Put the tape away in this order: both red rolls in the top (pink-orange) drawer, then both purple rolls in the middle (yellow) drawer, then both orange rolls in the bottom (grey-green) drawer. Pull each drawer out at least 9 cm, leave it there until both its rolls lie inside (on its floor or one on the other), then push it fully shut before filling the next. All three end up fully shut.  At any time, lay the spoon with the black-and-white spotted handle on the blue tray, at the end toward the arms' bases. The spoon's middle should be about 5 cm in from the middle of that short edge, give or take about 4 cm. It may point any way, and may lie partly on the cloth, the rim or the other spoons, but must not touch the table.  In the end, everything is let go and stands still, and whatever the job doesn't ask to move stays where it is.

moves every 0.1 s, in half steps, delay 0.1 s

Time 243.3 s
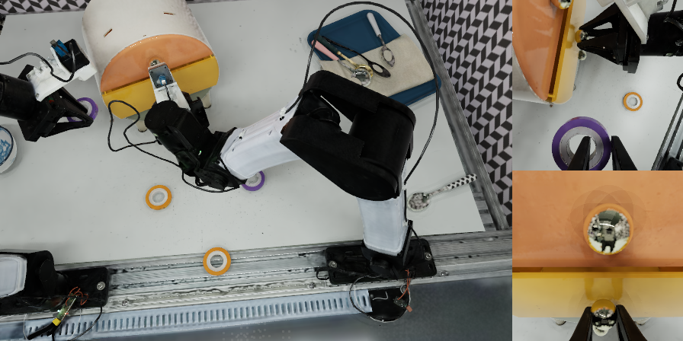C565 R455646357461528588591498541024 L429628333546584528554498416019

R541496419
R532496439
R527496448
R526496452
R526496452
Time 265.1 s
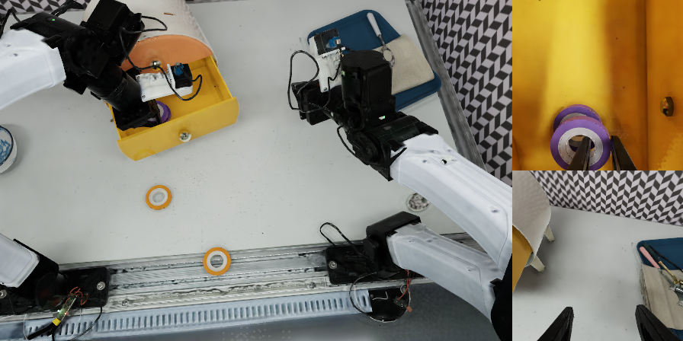C565 R524638360465548580592500540062 L451649345524596514534505406019

L495494516506496501500
L495492514508496501500
L495492514506496501500
L495492512506496501500
L493492511506496503500
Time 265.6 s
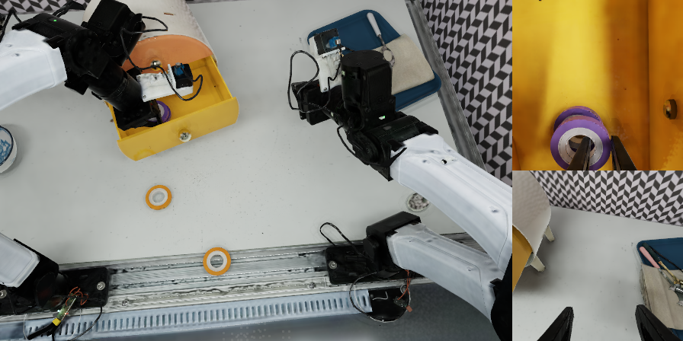C565 R524638360465548580592500540062 L451649345524596514534505406019

L495492512506496503500
L493492511506496503500
L493492513506496503500
L493492513506496501500
L493492513506496501500
L493492511506496503500
L495492512506496503500
L495492512506496503500
L493492511506496501500
L493492513506496503500
L493492511506496503500
L493492511506496503500
L493492511506496503500
L493492511506496503500
L493492511506496503500
L493492511506496503500
L493492511506496503500
L495492512506496501500
L497492510
L499492508
L499492506
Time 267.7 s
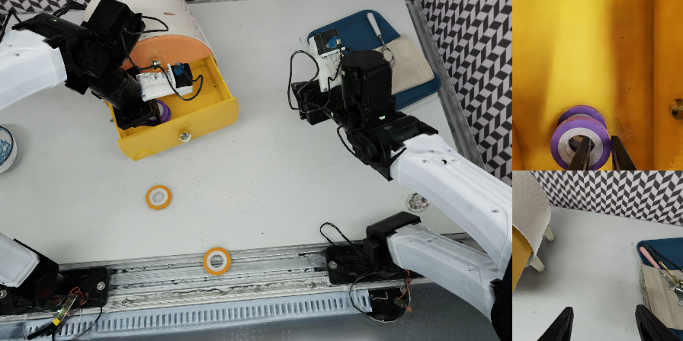C565 R524638360465548580592500540062 L451649346523596516535507406019

L500492504
L500492504
R479504486502500500500 L500492504502498498514
R458506474506500503500 L500492502502498498513
R439508460508500503500 L498476500502498498508
R438516454508506505500 L494460495
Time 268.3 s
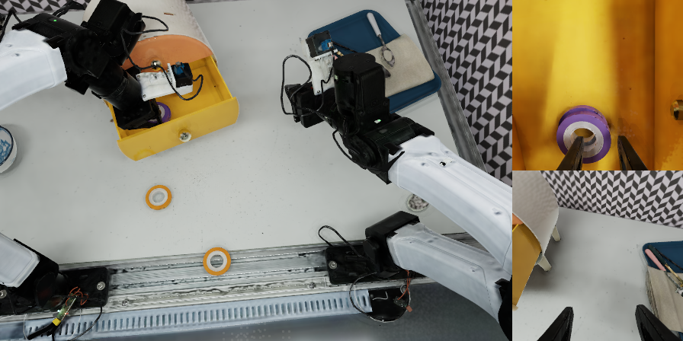C565 R518638357462547580590499544062 L451649346523596516535507407031

R446520457508512505500 L491444493
R449518459510516505500 L489426489
R453518464509518507500 L483416484
R453520466509520507500 L480414478
R476516482507520507500 L480436478
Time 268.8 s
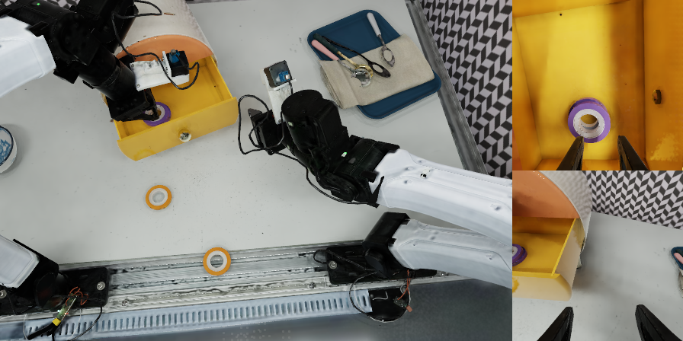C565 R502640346457542580588498548062 L450640346524596518535509407031

R474514480509520507500 L467450483498496496500
R468510475509518507500 L453458488501492490500
R449514461509516507500 L442454493501488484500
R466510475509514507500 L461456492503494484500
R464496481511516511500 L464470471502494478500
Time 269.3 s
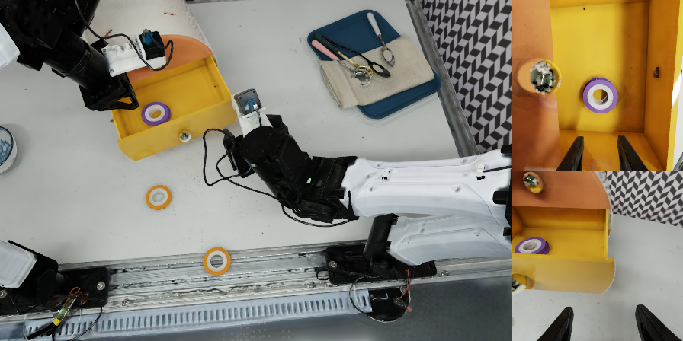C565 R491644338458540581588496547062 L442632346525594521542509410031

R456488478513516515500 L462484452502494474500
R437492464513514513500 L449486441503490468500
R456496474511512511500 L466480459506494472500
R460496478511514511500 L479480462508498473500
R456496478511516511500 L482488458506500472500
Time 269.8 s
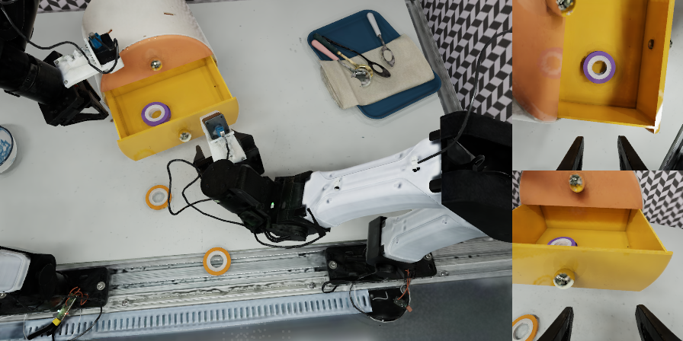C565 R479645331458534584589496546062 L432630338535590525551504414031

R439500466511512511500 L473496445503498470500
R442502495509510509500 L487500443504502478500
R457500530507512509500 L514508437501510486500
R468498561505512507500 L530520434499514492500
R471498576506510505500 L532524437499514494500
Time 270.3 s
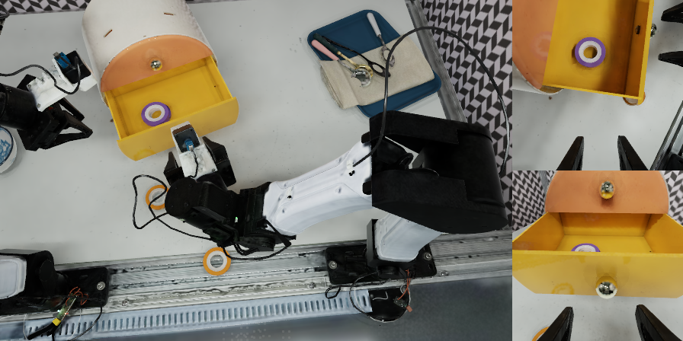C565 R467645329459529586590498544062 L427631329542586528555500416031

R467502577 L530526438498514496500
R461506575 L527524442500512498500
R469508553 L522516460500508498500
R467508555 L522520458500506500500
R464510561 L520526454500506500500
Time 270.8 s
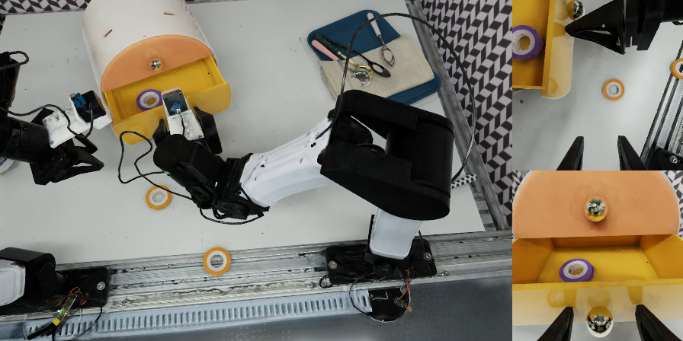C565 R462644345462527589592500539062 L432637317545587522547498412031

R467510551 L518524457
R471512552 L520526454500506502500
R474514548 L525532448500506502500
R476514540 L522530456
R481516530 L522532454500504502500
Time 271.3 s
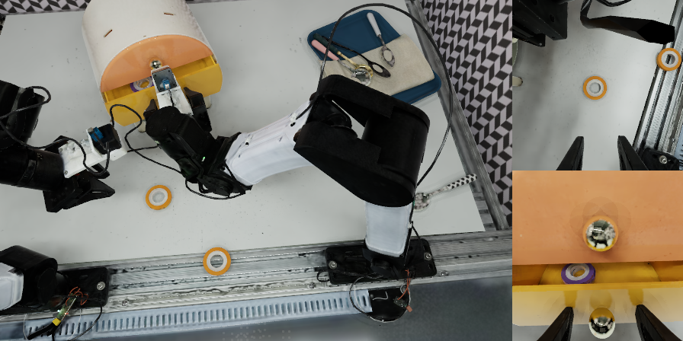C565 R456644356462526588592500540062 L437643307545588518540498408031

R486518521 L530532456502504502500
R488518517 L532536455502506502500
R491518515 L540538457502504502500
R493518515 L547536468502502500500
R491518515 L557540465502504500500
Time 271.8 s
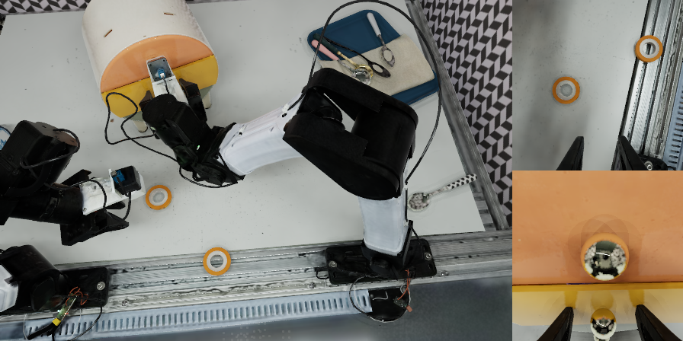C565 R454643360461526588591500541062 L443651295544589513530499405031

R493518511 L542528482
R495520508 L551522489502496500500
R500522504 L561520489504498500500
R500522504 L578526479502504502500
R500522504 L564520486502502500500
